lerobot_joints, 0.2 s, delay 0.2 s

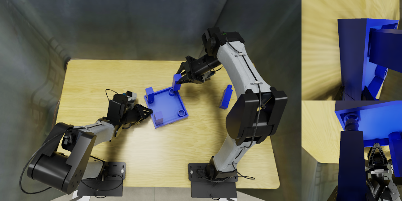R joints 6 114 99 -78 -42 84, 354 -81 156, -12 66 -74, -98 -17 0, 29. L joints -19 90 18 25 36 -56, 250 37 23, 33 -74 -58, 20 -54 81, 23. Camera 39 25 781, 33 1 -94, 1 -100 0
{"right_j1.pos": 5.9, "right_j2.pos": 114.3, "right_j3.pos": 98.5, "right_j4.pos": -78.2, "right_j5.pos": -41.9, "right_j6.pos": 84.3, "right_grip.pos": 31, "left_j1.pos": -19.1, "left_j2.pos": 89.9, "left_j3.pos": 18.4, "left_j4.pos": 25.3, "left_j5.pos": 36.5, "left_j6.pos": -56.4, "left_grip.pos": 25}

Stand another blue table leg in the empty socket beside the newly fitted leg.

{"right_j1.pos": 6.8, "right_j2.pos": 114.2, "right_j3.pos": 96.8, "right_j4.pos": -76.2, "right_j5.pos": -42.6, "right_j6.pos": 84.8, "right_grip.pos": 0, "left_j1.pos": -19.3, "left_j2.pos": 90.4, "left_j3.pos": 17.6, "left_j4.pos": 24.5, "left_j5.pos": 34.8, "left_j6.pos": -56.5, "left_grip.pos": 24}
